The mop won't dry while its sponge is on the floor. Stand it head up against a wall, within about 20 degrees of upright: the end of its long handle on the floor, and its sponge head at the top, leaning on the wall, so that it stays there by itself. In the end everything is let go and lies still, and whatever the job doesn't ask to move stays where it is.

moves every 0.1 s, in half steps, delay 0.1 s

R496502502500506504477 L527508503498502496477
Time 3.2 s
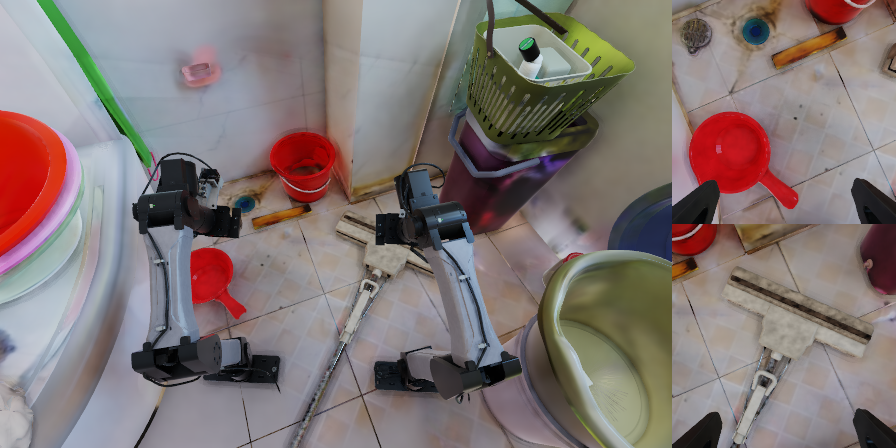C557 R539661349501588548600501496092 L430662355504588546600498494092

R494502503501510508477 L553518503493504493477
R491504505501514512488 L577526503491506491488
R489504505504518516500 L583532500489504491500
R485504508504520518500 L581534500489500491500
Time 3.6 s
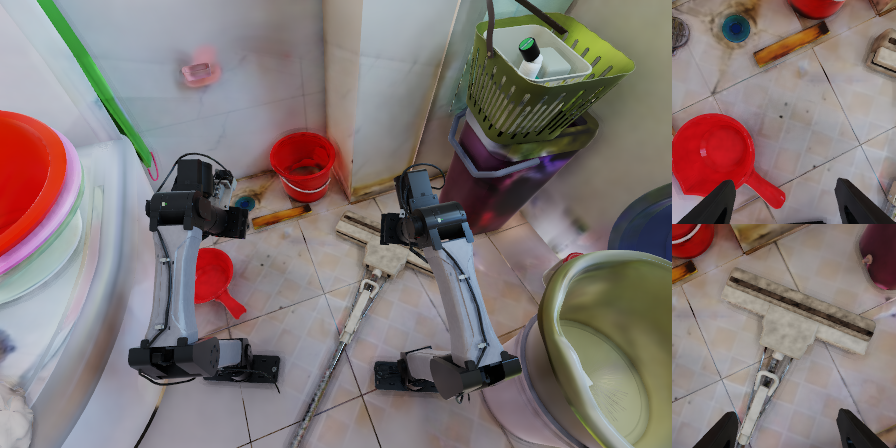C557 R539662349501588547600504492070 L439664354510590543599495489070

R487500508506514515500 L553524502493496493500
R485496506506514515500 L552526498491494495500
R484496504506514517500 L558528493491496495500
R482496504506516519500 L577534486489500495500
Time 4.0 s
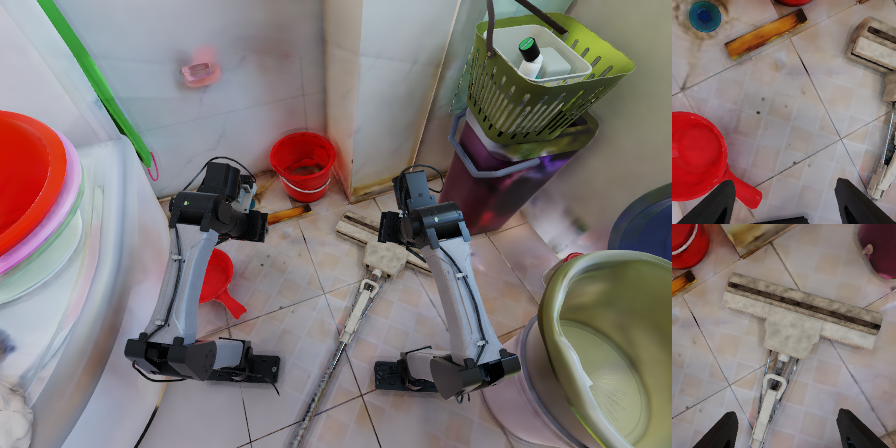C557 R538663350501588547598508483070 L450667353514591539599490487070

R482496502506512517500 L553526491491498495500
R482494500506512517500 L551524488492496497500
R480492499506514517500 L554528481490496497500
R479494497506516519500 L571536469486500498500
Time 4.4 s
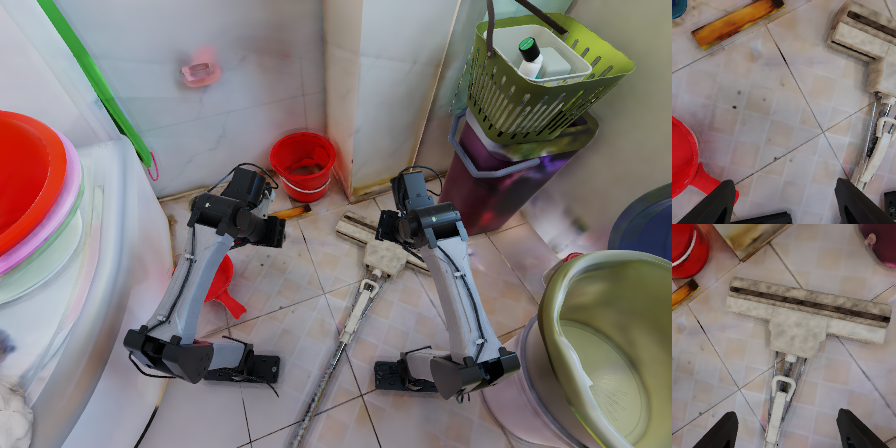C557 R537664350499588547596514476070 L460671350518592534598487484070

R481492496506512515500 L550528478490496499500
R483494496504512516500 L545528476490494501500
R481494496504514518500 L546530468488494503500
R481498494502516520500 L561536456486498504500
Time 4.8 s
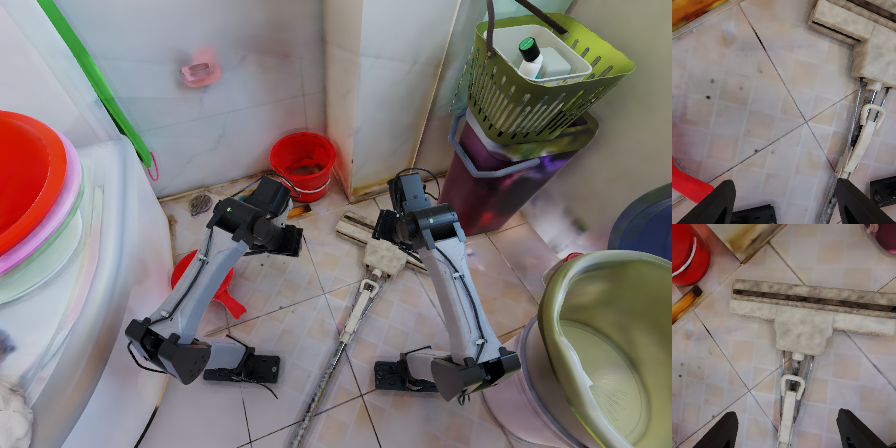C557 R535665350498588547593518470070 L470675345520594528597485482070

R483498494504512516500 L540530469488496503500
R481498492502512516500 L536530463489496505500
R481498490502512516500 L537532457489496505500
R478502489500514516500 L547538442487500508500
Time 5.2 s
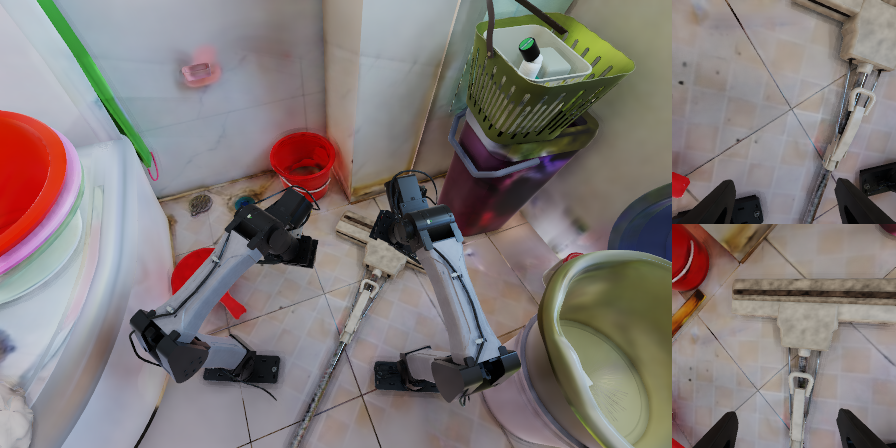C557 R534667350497589546590523463070 L479678338520596522597484481070

R483500490502512514500 L533530458489496507500
R482502488500512514500 L527530456491494507500
R482504486500514514500 L526534448491494509500
R480508484498514514500 L532540432489500511500
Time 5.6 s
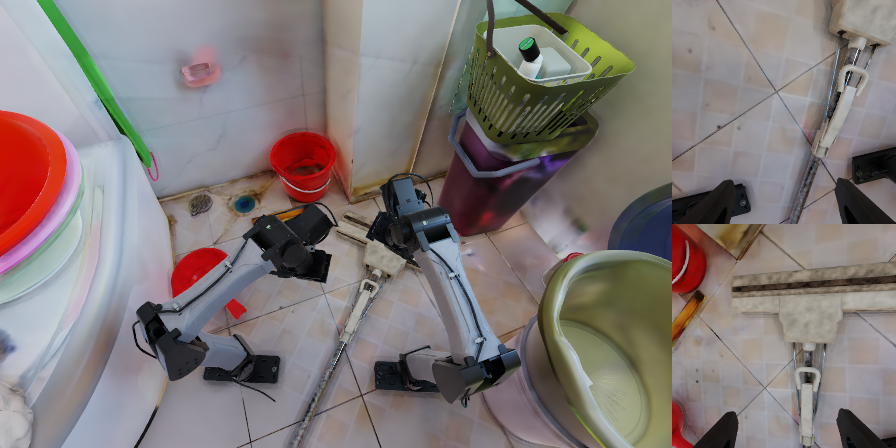C557 R532669349496590544587525457070 L486683330519597515597485479070

R482502486499510512500 L520528451493498509500
R482504486497512510500 L514528452493496511500
R480510484497512510500 L515532446494496513500
R477518479493514509500 L519540427492500515500
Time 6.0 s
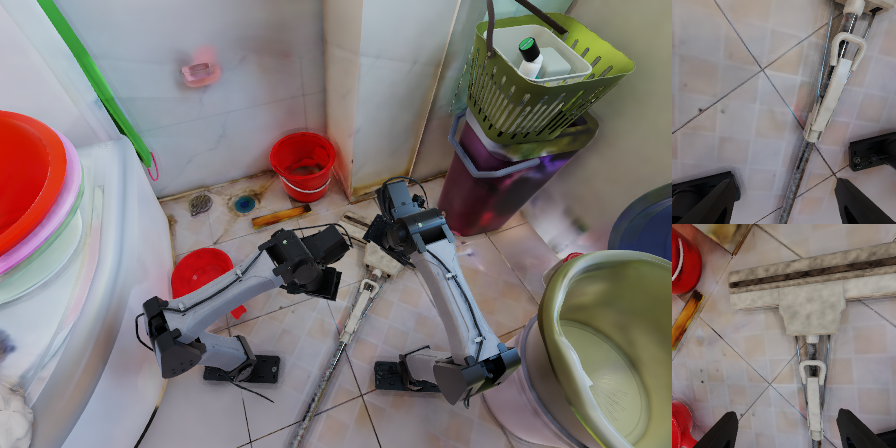C557 R530671347495591542583527451070 L491686320516598511596486477070

R484514484495512509500 L512534448496498513500
R484512482495512507500 L506534451498496512500
R485518480495512505500 L505536445498496512500
R481526474490512503500 L507542427498500514500
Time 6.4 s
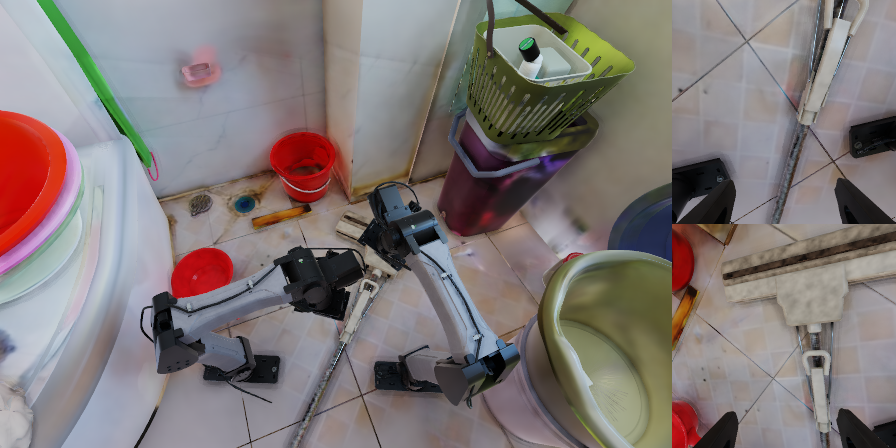C557 R527674345494592538580527446070 L495691310513599507596489475070

R490518481494510503500 L502532447498498512500
R490520481494512501500 L498532450499496510500
R487528477494512497500 L495536444501498510500
R482534472491512495500 L493542426501502512500
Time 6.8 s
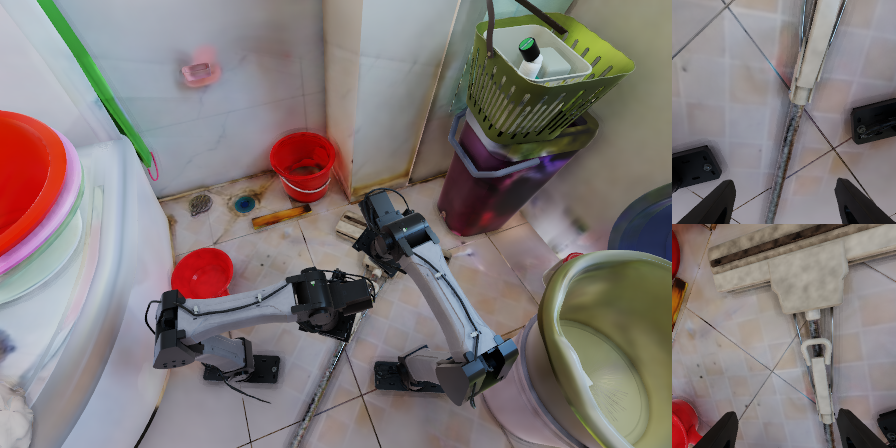C557 R524678342494594534578525442070 L497695299510599504596492472070

R492524481495510495500 L493530446501500510500
R494526483497512492500 L490530453503498508500
R491534479495510489500 L487536447505498505500
R486544471492508487500 L481544430505502507500
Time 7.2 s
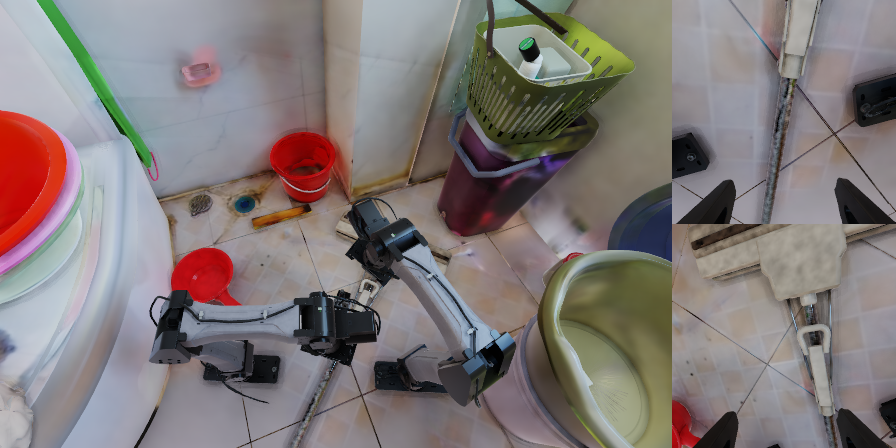C557 R520683338496596529576522439070 L497700289508600503595493468070

R494532481495508489500 L486530449505500505500
R493536479496508486500 L484526456504498501500
R491542473498506484500 L480530450504498500500
R485554462498504480500 L472540433504502500500
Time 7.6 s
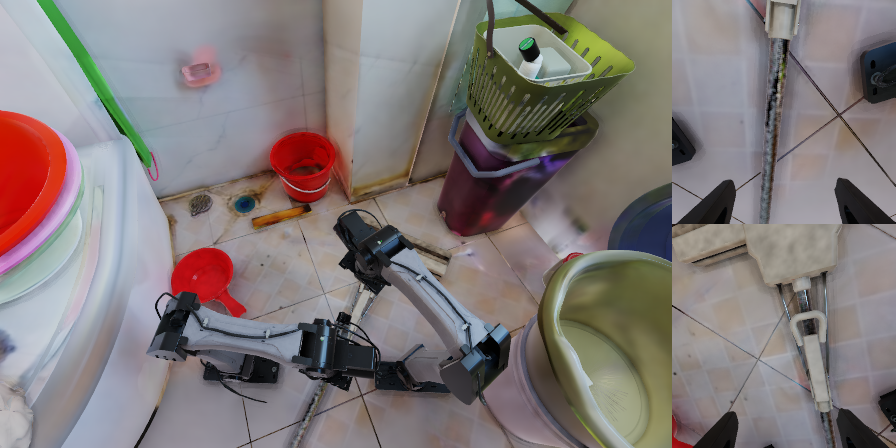C557 R517689333500597525577516438070 L496706278507600502593495464070

R493540473498506484500 L478524454
R493542473502504482500 L481520458503496492500
R492548465506500481500 L476520453502498488500
R486562449505494475500 L466528438501502488500
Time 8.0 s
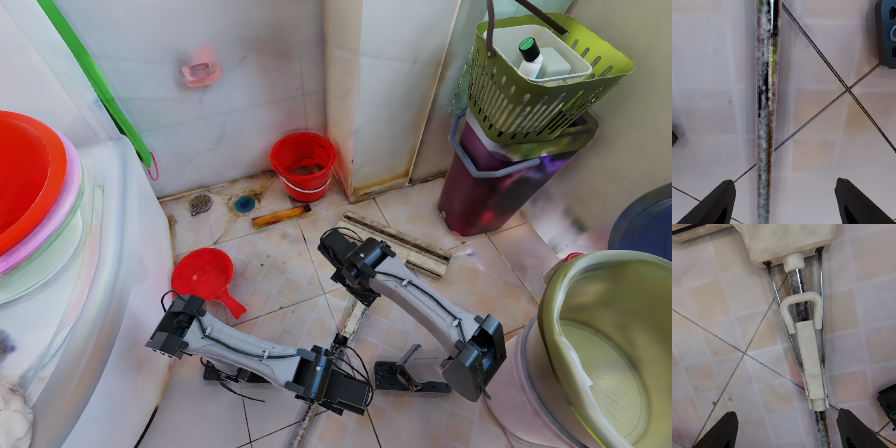C557 R513696327505597523579511440070 L493711267507600502592494461070

R496542466506498481500 L477518459501498490500
R501538472510500483500 L479518462499494488500
R504540469514498482500 L477516463496494486500
R503546459513492478500 L471520457496498484500
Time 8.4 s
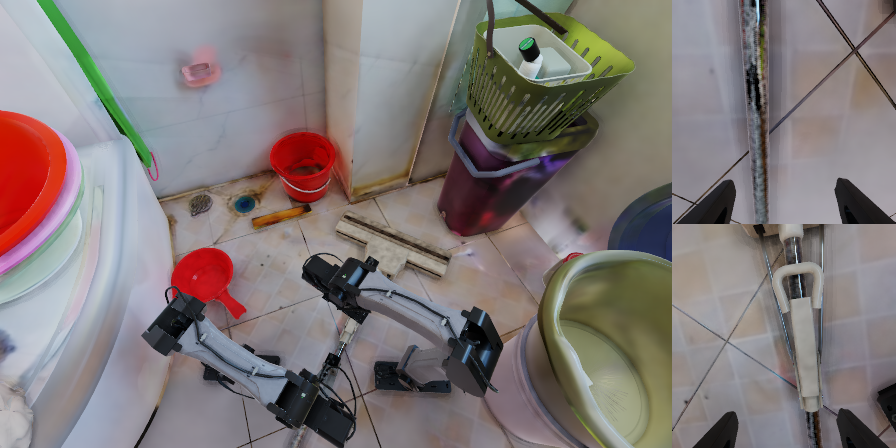C557 R509705320511596525583505444070 L489716258512599499590489458070

R504540465514494480500 L475516465496498486500
R508522487512500486500 L488508481499494488500
R513518490513500488500 L490506487499494490500
R515516490513498488500 L489504491499494490500
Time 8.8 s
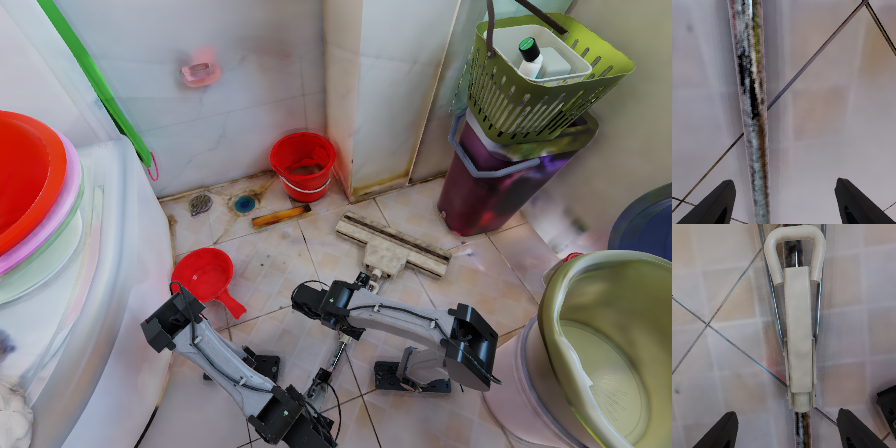C557 R507711313514595528586502449070 L485718251516599496588483456070

R516518486512496486500 L485506492499496492500
R517514490510496487500 L485504494499498492500
R517510494511498489500 L487504496499498494500
R517510494510498487500 L488504498499498494500
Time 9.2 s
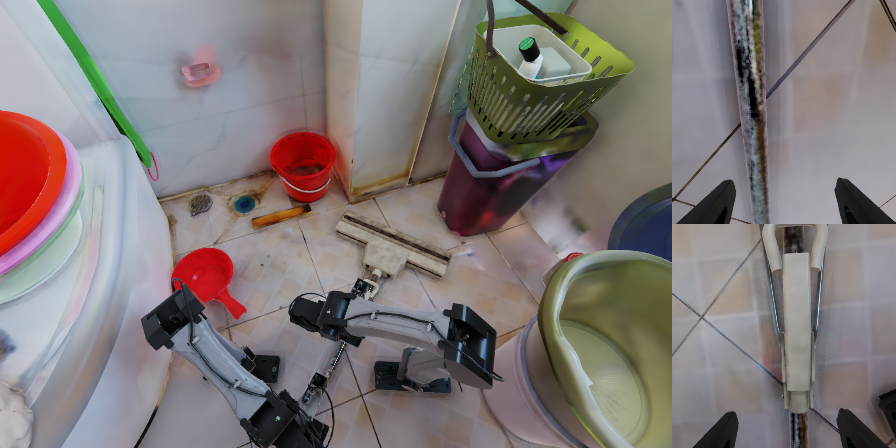C557 R507714310515594532588502452070 L483720248519598493588480457070

R519510492510498487500 L490504497499498494500
R519512492510498487500 L488504498501498494500
R520508498508498487500 L490502501
R520504501508500487500 L493500505
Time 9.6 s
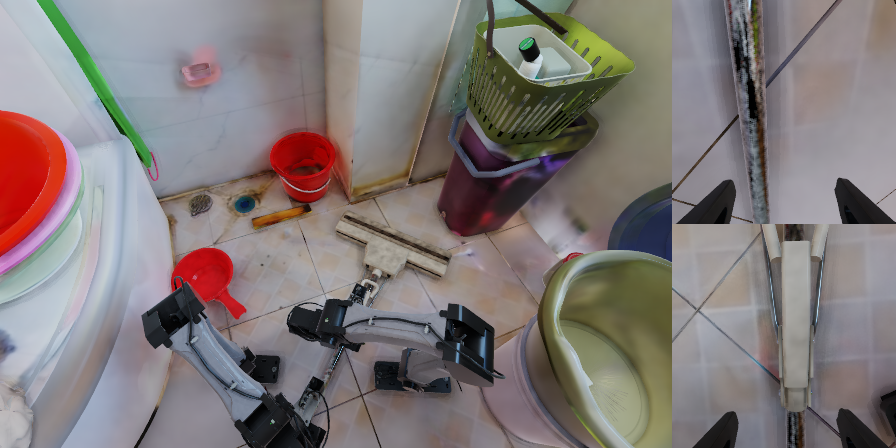C557 R507716308515593534589502454070 L481721245520598491588478457070

R519500506509500489500 L495500511
R521500505507500489500 L496500513
R521500505507500489500 L496500513
R523498505507500489500 L496500513
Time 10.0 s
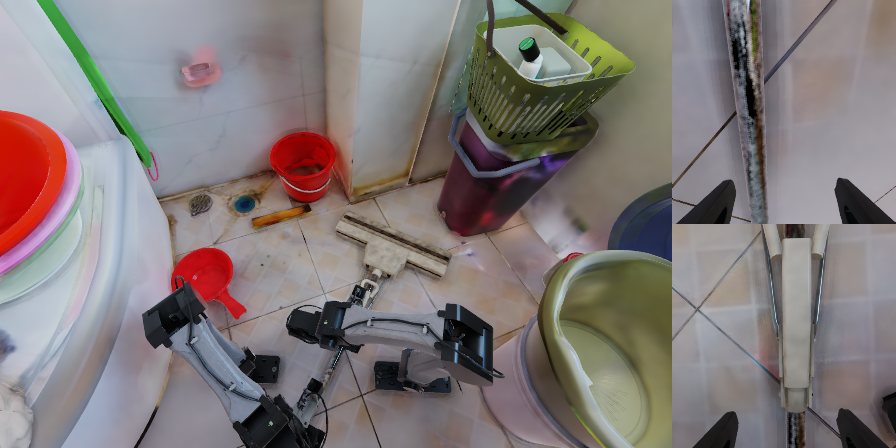C557 R506716308515592535589502454070 L481721245521597491588477458070

R521498503505500489500 L495500511
R518498500503500490500 L497500508
R516498498501500492500 L497500506
R514500496499500492500 L497500504
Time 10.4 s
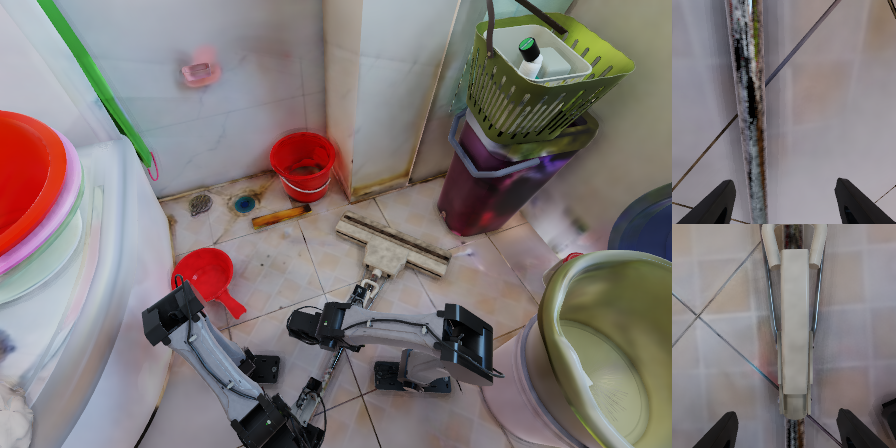C557 R507716309517591538589502454070 L481720246523597492587476458070

R512500497497500494500 L497500504
R508500497 L497502504
R506500497 L496502502
L496502502
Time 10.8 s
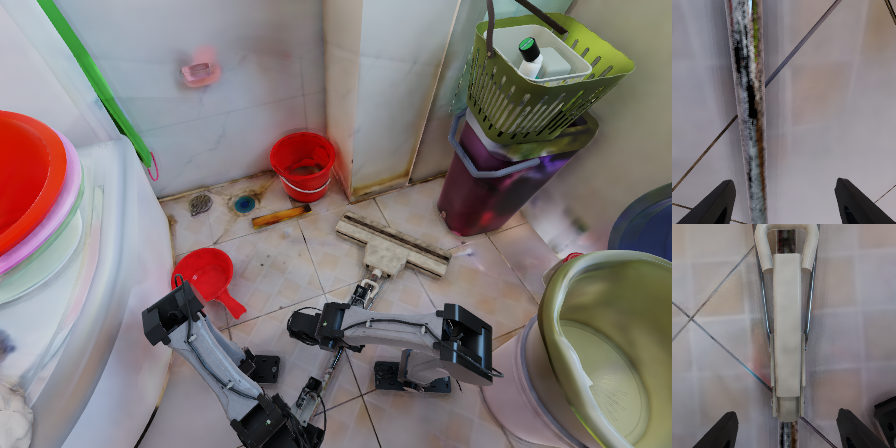C557 R509716309520591538589500454070 L481720246524597492587475458070

L496502502
L496502502
L496500502
L496500502
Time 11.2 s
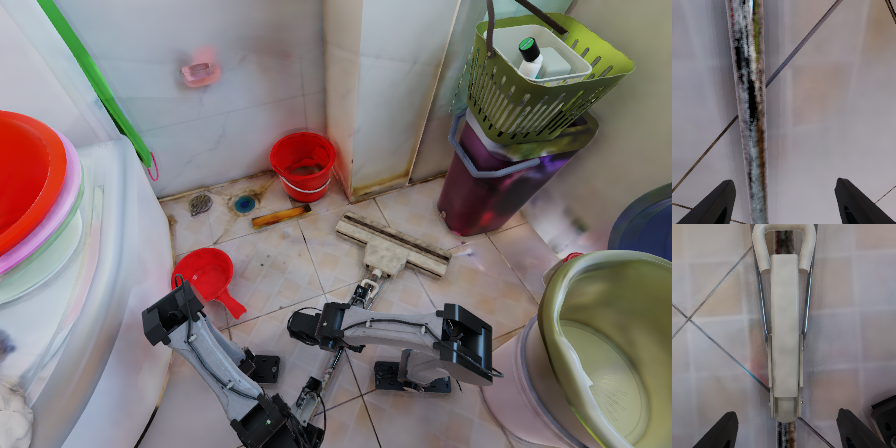C557 R509716309520591537589499454070 L481720246523597492587476458070

hold
hold
hold
hold
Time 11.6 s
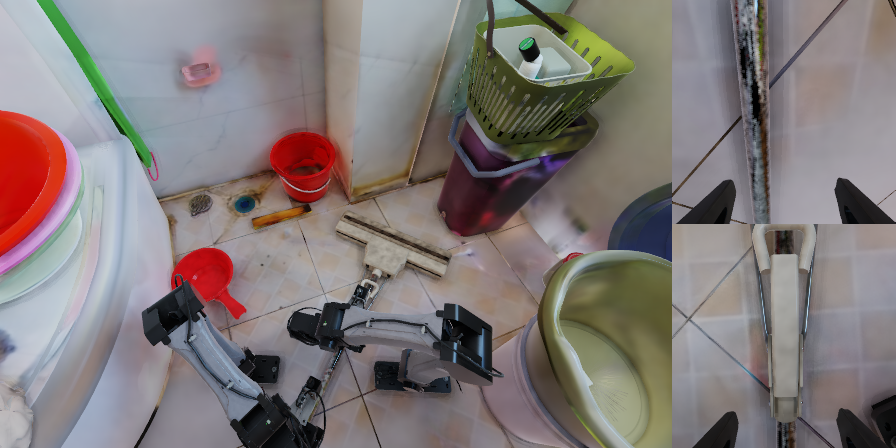C557 R509716309520591537589499454070 L481721246523597493588476458070

R500530504
R503556510
R499556510
R484554516501500510500
R472548520504498514500
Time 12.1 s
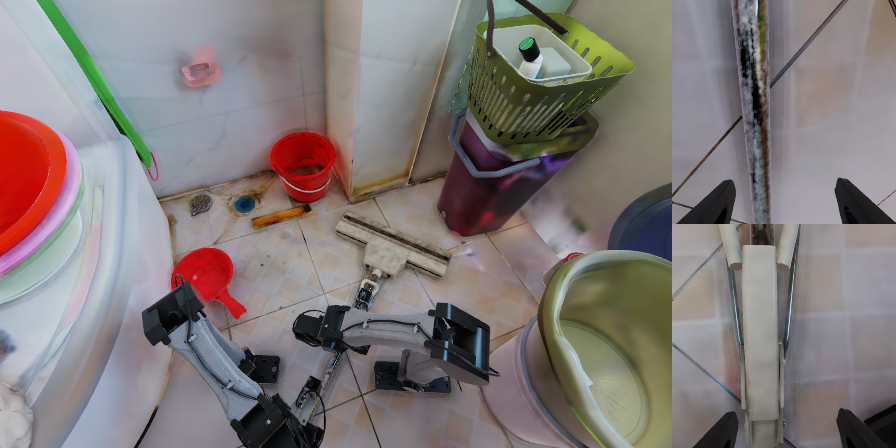C557 R514723308525590536589493454070 L481721246523597493588477458070

R472550520504500514500
R474544517504500514500
R472530518504500514500
R472524518504498514500
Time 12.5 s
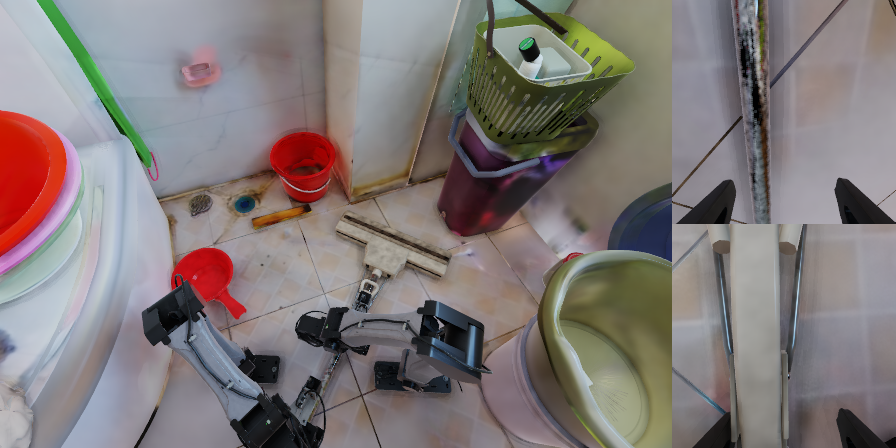C557 R514730310525590535589494454070 L481721246523597493588477458070

R474522515503498512500
R477524513503498510500
R479522513503500510500
R480522515503500510500
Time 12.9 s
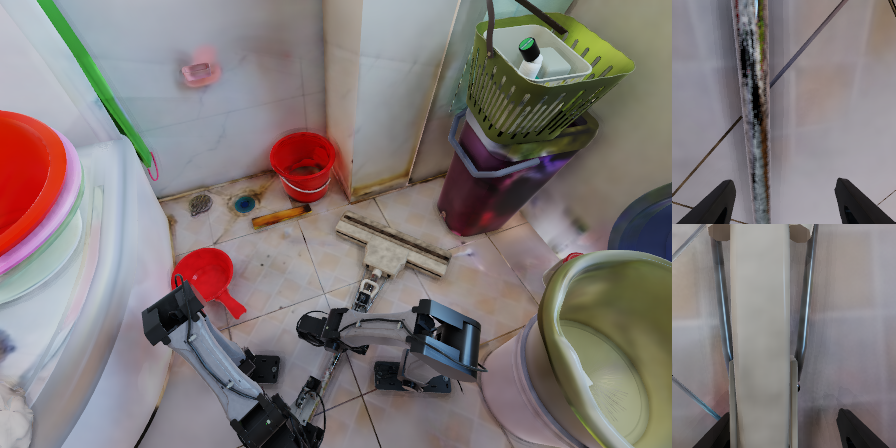C557 R513733310524590536589495455070 L481721246523597493588476458070

R480520515503500510500
R479516513503500510500
R479510513505500509500
R479506511505500509500
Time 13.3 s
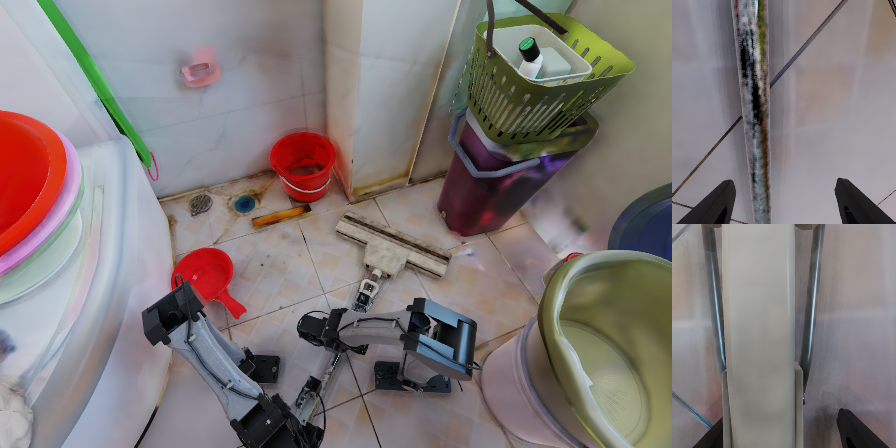C557 R513735311524590536589495455070 L481721246523597493588476458070

R481504510503500510500
R483504510503500508500
R483504510503500508500
R487504508503500508500
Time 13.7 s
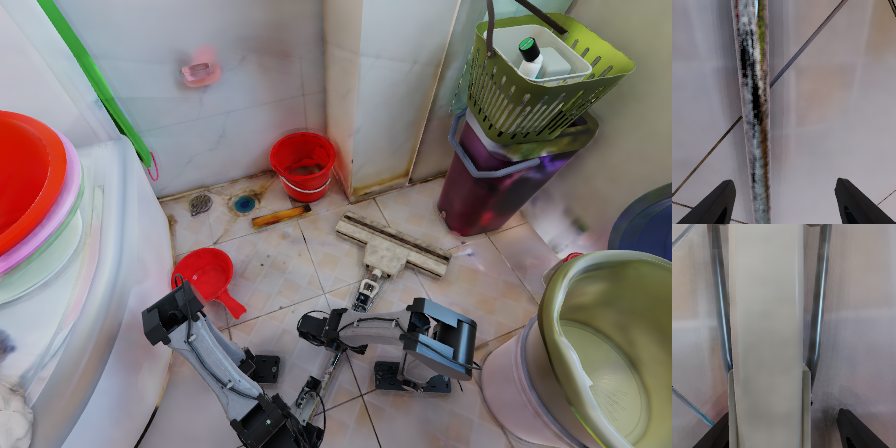C557 R512736311522591536589497454070 L481720246523597493588476458070

R491502505
R495500505
R496498502
hold
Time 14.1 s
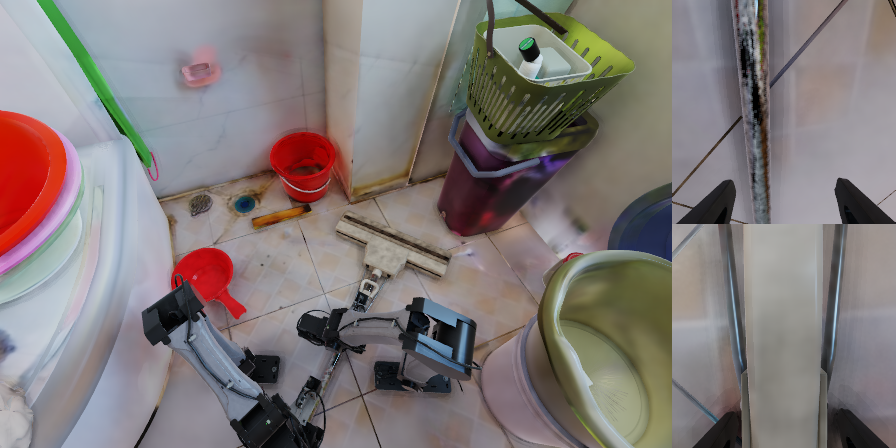C557 R511736312520591537589499454070 L481720246523597493588476458070

hold
hold
R500498500500500500460
R500498500500500500460
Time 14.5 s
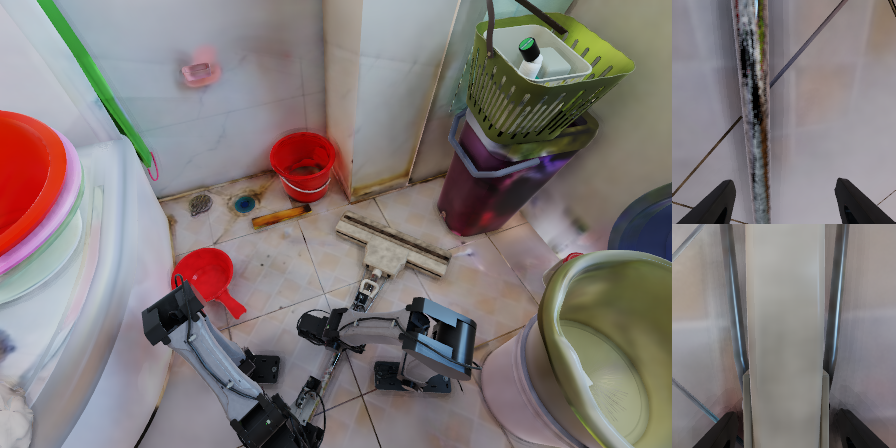C557 R511736312520591537589499454060 L481720246523597493588476458070

R500498500500500500460
R502498500500500498468
R500498500500500500469
R500498500500500500469
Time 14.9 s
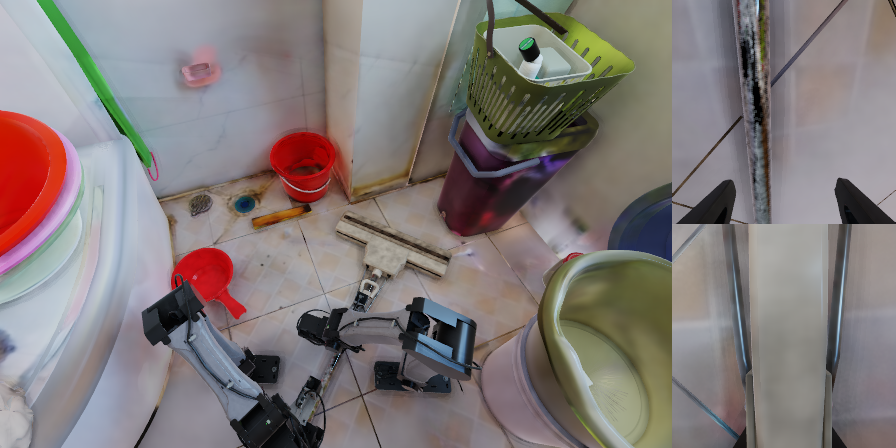C557 R511736312519591537589500454032 L481720246523597493588476458070

R500488500498500500490 L502506504
R500480500494500503490 L505512507
R500468500490500503490 L510524517
R500458498489500505490 L513536523
R500458498489500505490 L515538524
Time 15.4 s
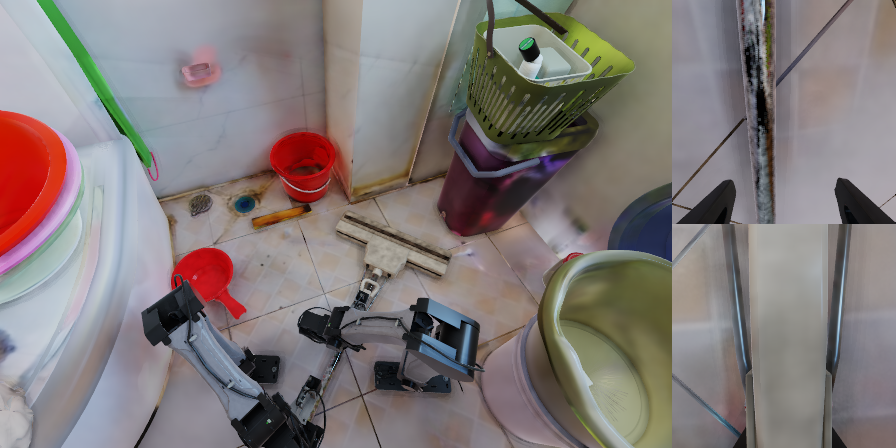C557 R511735312518592535589500455032 L481722248522597494588478458070

R500462496490500503490 L518532516
R498468496492500503490 L519524508494504497500
R498472496492500503490 L519522506494504497500
R498472496492500503490 L517522506496504497500
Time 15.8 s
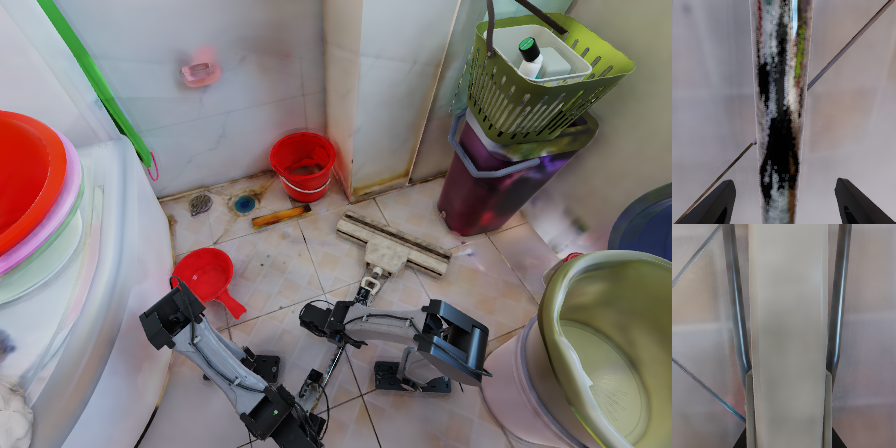C557 R511731313517593532589500455032 L482726251521598494589479459070

R498472496492500503490 L515522506498504496500
R498472496492500503490 L515522508
R500474496492500503490 L513522508
R500478496494500503490 L511520507
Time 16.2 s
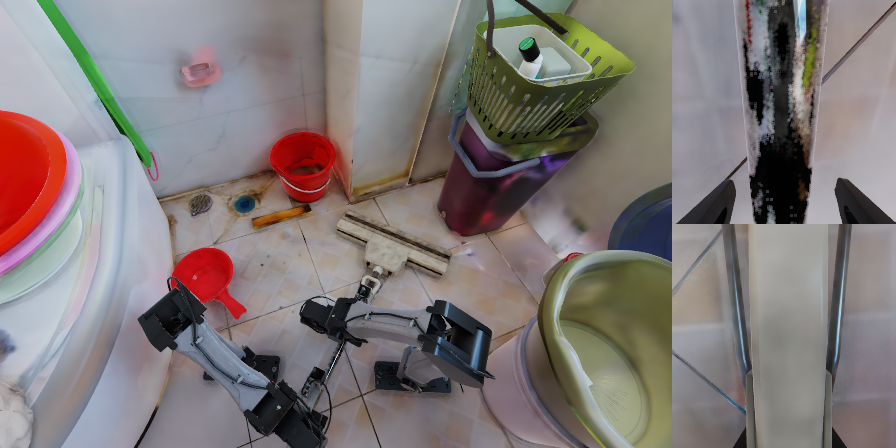C557 R511729313516594530589499454032 L483728253521597493588478458070

R499482494 L508516503
R497484494 L508514501
R497484494 L508512501
R497484494 L506512503
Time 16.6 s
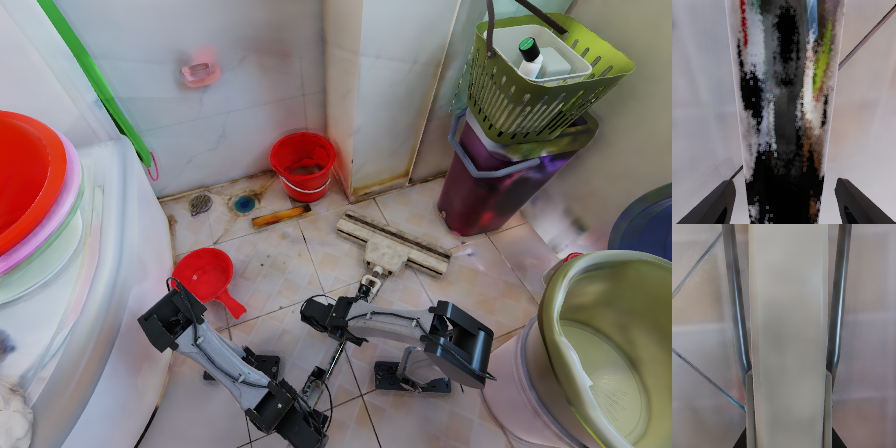C557 R511729313516594530589499454032 L483729253522597493588477458070

R500486496 L506514503
R500490496 L504512503
R500494498 L504508500
L502508500
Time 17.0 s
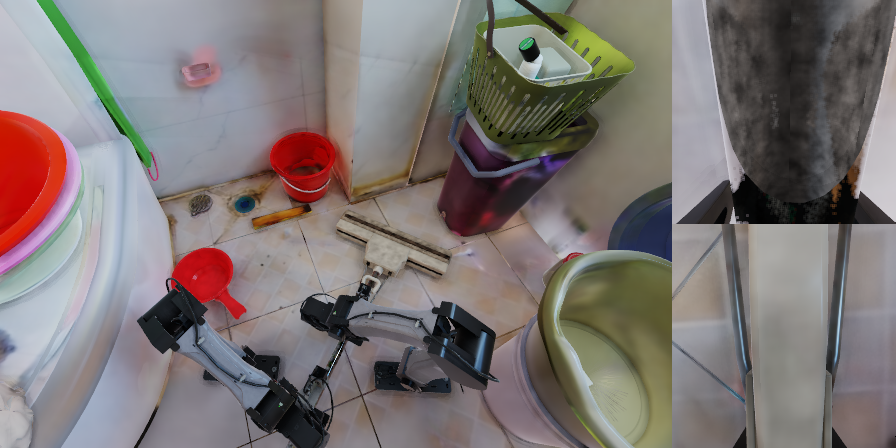C557 R511727312515595528589499455032 L484729253523597493588476458070

L500506498
L500506498
L498506498
L498504498
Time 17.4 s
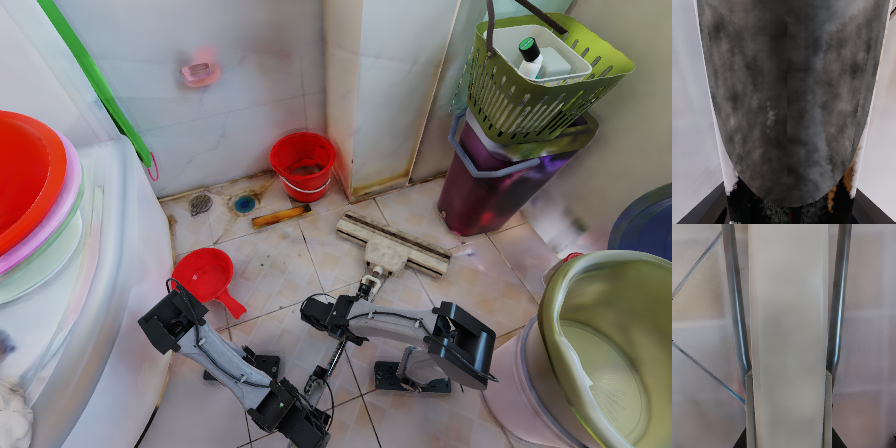C557 R511727312516595528589499455032 L484730253523597493587476458070

R498496500 L496504499
R496496500 L496504499
R496496500 L496504499
R496496502 L494504501
R496496502 L494504501
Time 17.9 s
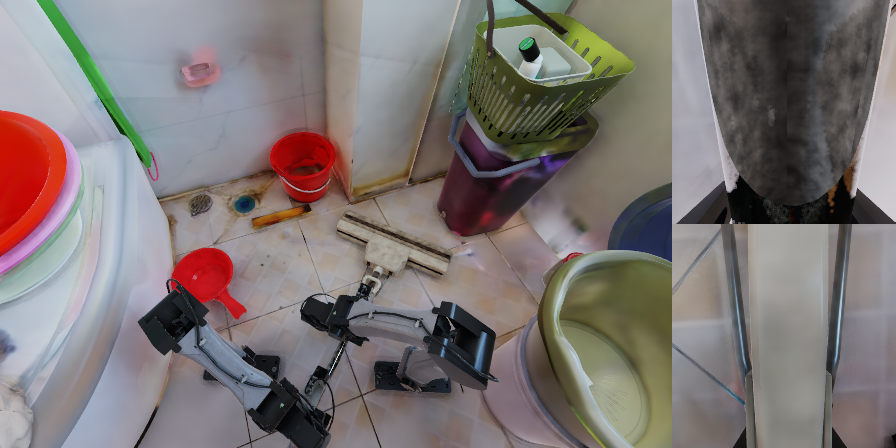C557 R511727312516595528589498455032 L485730253524597493587476457070

R496496502 L494504501
R496498502 L494504501499500504460
R494498503 L494504501499500504460
R494498503 L492504501499500504460
R494498503 L492504499499500504470
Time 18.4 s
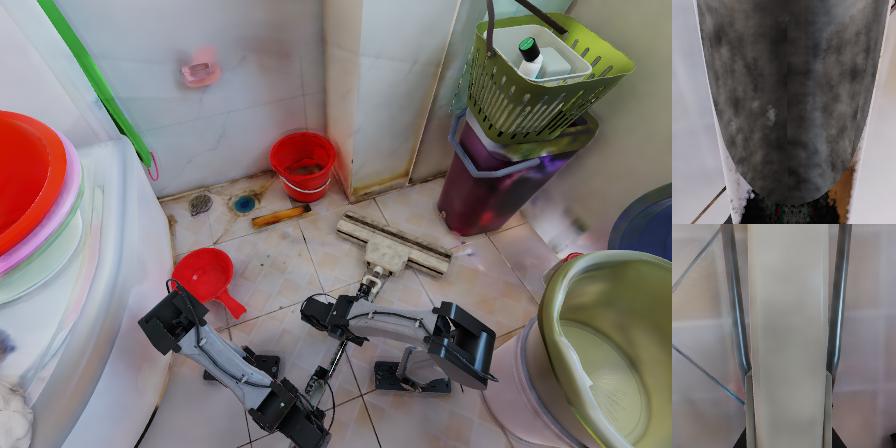C557 R512727312516595528589498455032 L485730253524597493587475457026

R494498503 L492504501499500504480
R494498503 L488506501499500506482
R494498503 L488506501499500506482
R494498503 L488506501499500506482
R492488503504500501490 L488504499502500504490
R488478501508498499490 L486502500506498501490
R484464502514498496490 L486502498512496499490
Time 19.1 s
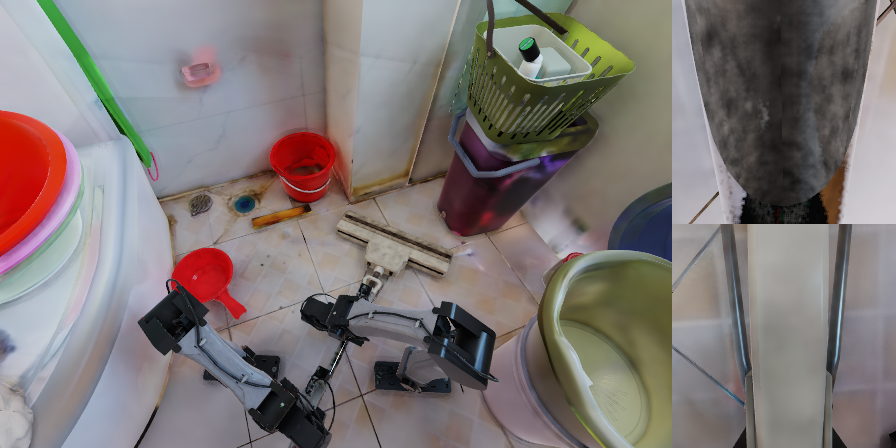C557 R512727311517595527589497455032 L486729253525596493587474458019

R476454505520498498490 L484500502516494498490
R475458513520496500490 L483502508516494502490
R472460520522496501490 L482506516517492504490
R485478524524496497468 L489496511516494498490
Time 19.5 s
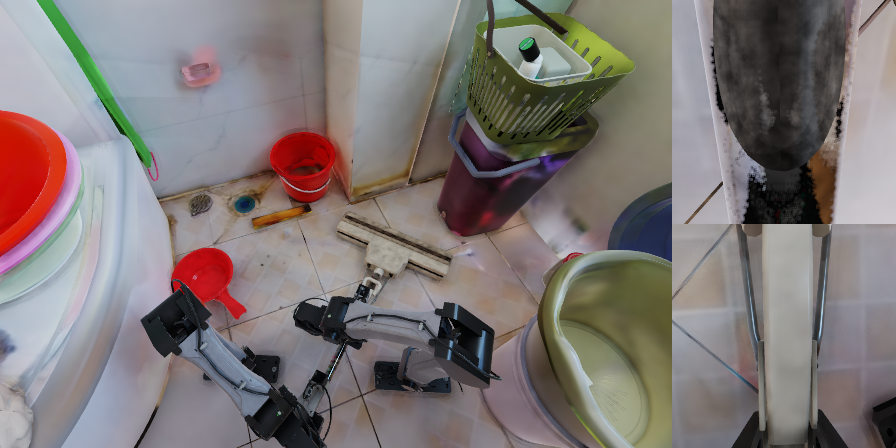C557 R509719309517594529589498454023 L484731252524597497587477457019

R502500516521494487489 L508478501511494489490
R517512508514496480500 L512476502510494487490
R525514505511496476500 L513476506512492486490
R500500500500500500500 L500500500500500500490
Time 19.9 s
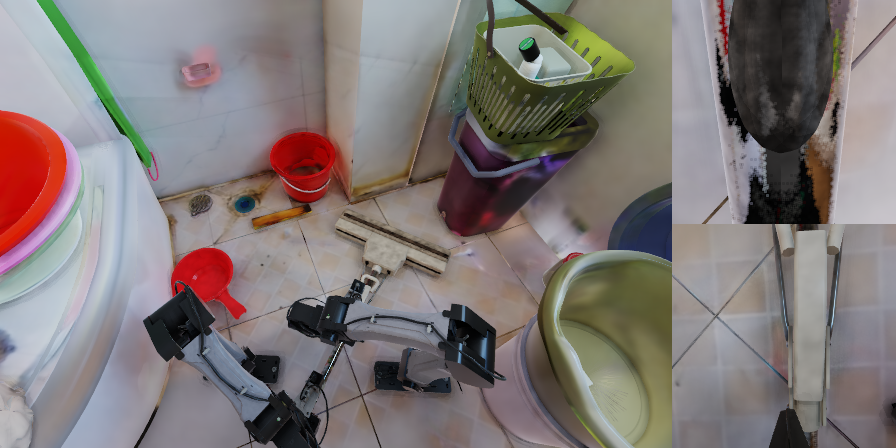C557 R505713311512592537589507455000 L482732252523597500587479456019

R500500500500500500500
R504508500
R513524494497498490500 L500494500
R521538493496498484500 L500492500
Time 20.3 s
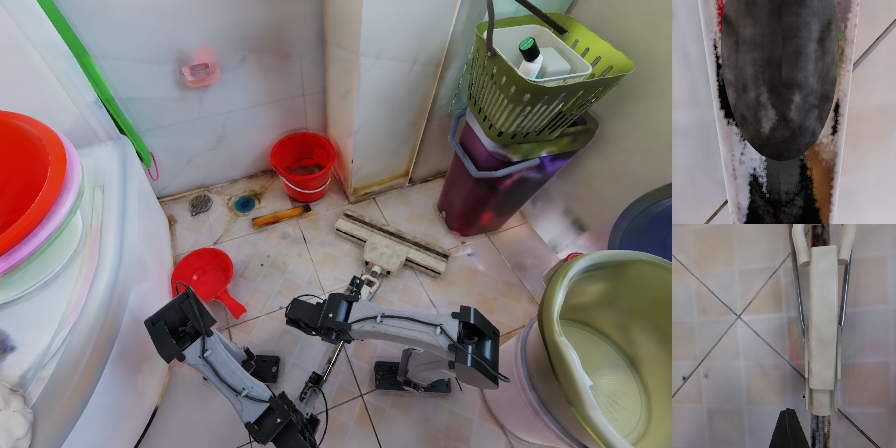C557 R502708312506592540588514455000 L482733252523597500587479456019

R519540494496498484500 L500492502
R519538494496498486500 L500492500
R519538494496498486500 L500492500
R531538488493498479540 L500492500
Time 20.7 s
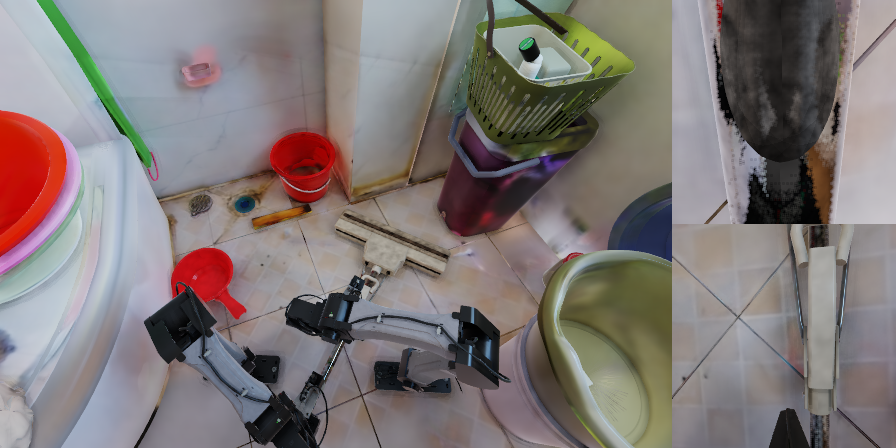C557 R502708312507592540588513455000 L482733252523597500587479456019

R538534483493500475540 L500492500
R540534485493500473540 L500492500
R546536484491500473535 L500492500
R547554490493500475526 L500492500
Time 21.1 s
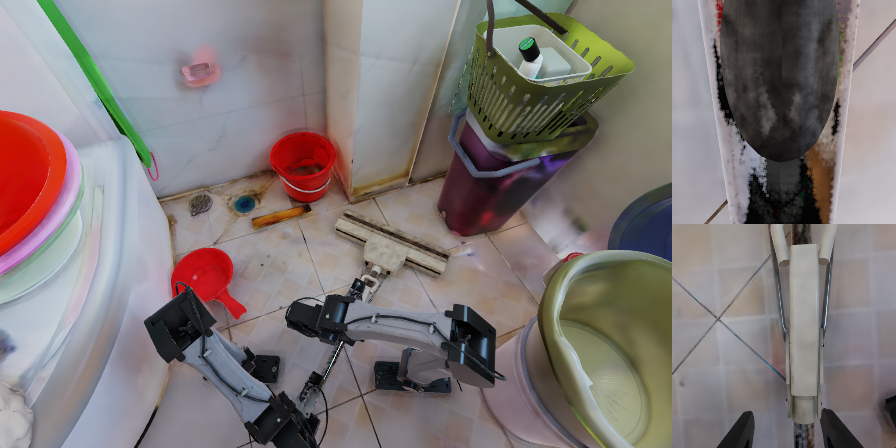C557 R506712311514592537589505454056 L482733252523597500587479456019

R544568497493500479510 L502494500
R533582506494500485500 L502496498
R516582516497500494500 L502496498
R500570518
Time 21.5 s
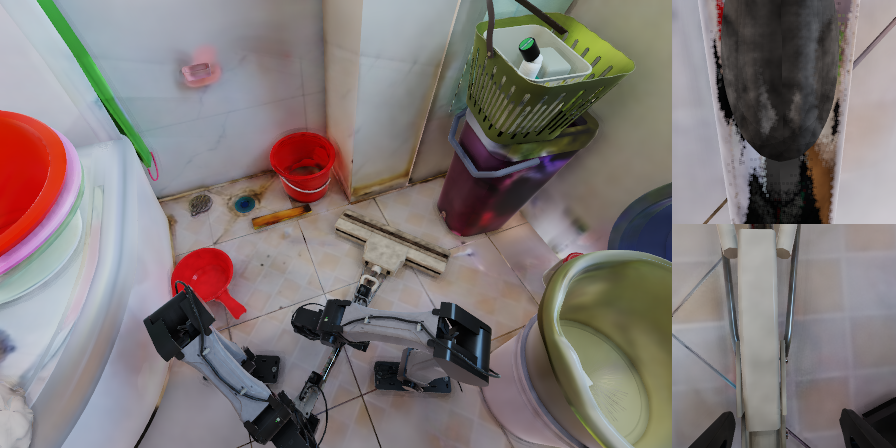C557 R513721310526591533588493453074 L481732252523597500587479456019

R492560517500494504500
R492554517502494502500
R494550517
R496544515
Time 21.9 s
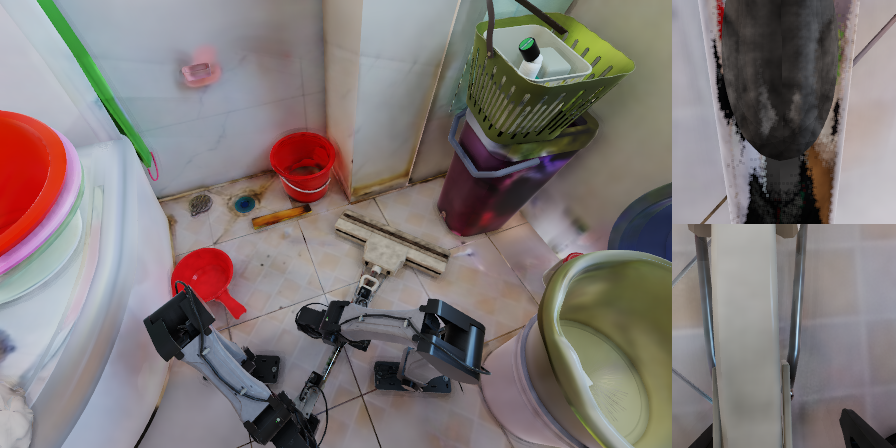C557 R514729311526591533588492453074 L482732252523597500587479456019

R498536514
R500532514
R501530512
R503530512
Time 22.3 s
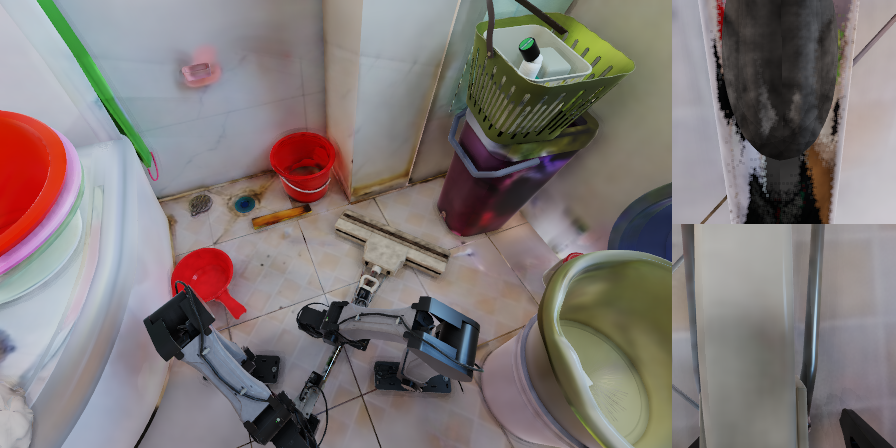C557 R513733313525591533588493453074 L482732252523597500587479456019

R503532512
R505528511
R505524509
R505524509
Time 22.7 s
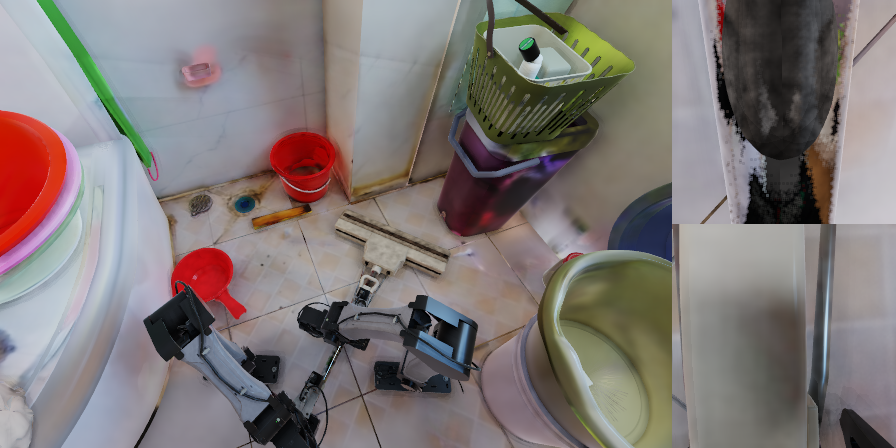C557 R513734313524591533588493454074 L482732252523597500587479456019

R505524509
R505524507
R505522507
R505522507
R505524507
R505524507
R505522507
R505522507
R505524507
R505524507
R505522507
R500516514504500503460
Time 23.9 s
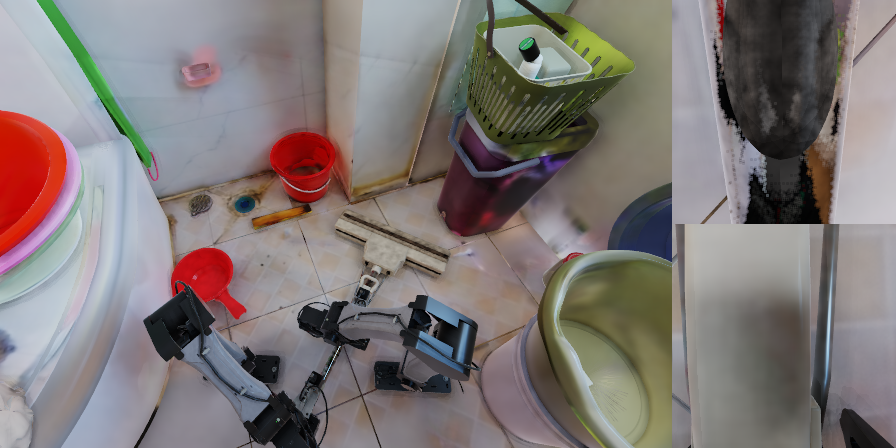C557 R513734313524591533589493454074 L482732252523597500587480456019

R495510521505500507460
R489508524507502511460
R504504514504498503465
R507508511504500501470
